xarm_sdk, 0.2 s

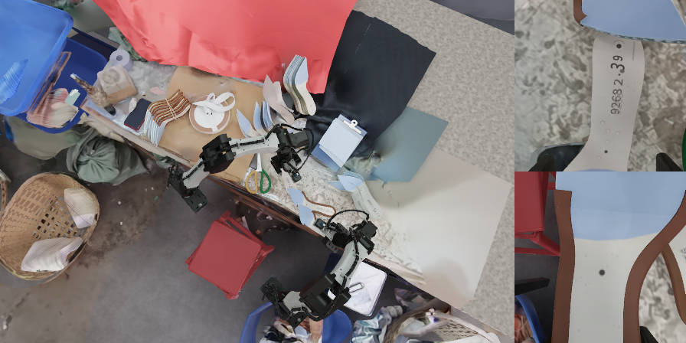R 306 -215 73, -13 51 -85, 97 23 -1, 45. L 377 75 74, -8 -38 -92, -96 26 -2, 66. Camera 75 -70 1344, 15 17 -97, 74 -67 0
right.set_servo_cartesian([305.5, -214.6, 72.8, -179.3, -31.4, 102.8])
right.set_gripper_position(404)
left.set_servo_cartesian([377.2, 74.8, 74.0, -178.6, -22.6, -105.8])
left.set_gripper_position(595)

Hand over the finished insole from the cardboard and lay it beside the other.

right.set_servo_cartesian([304.7, -215.0, 72.6, -178.9, -31.3, 102.5])
right.set_gripper_position(0)
left.set_servo_cartesian([369.5, 77.0, 62.4, -180.7, -19.7, -108.9])
left.set_gripper_position(608)
